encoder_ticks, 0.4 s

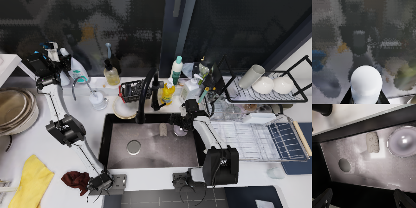R joints 2 88 58 -47 -19 17, 306 -164 286, 21 34 -92, -18 -91 -37, 94. L joints 29 137 142 -17 35 7, 623 467 529, 98 -11 -19, -11 -99 -1, 31. Camera -3 4 1079, 50 -5 -87, -3 -100 4
2070,3047,2713,1511,1832,2240,94,2380,3607,3658,1849,2446,2131,31

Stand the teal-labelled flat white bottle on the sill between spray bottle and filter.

2070,3047,2713,1511,1832,2240,95,2384,3562,3529,1999,2430,2127,0
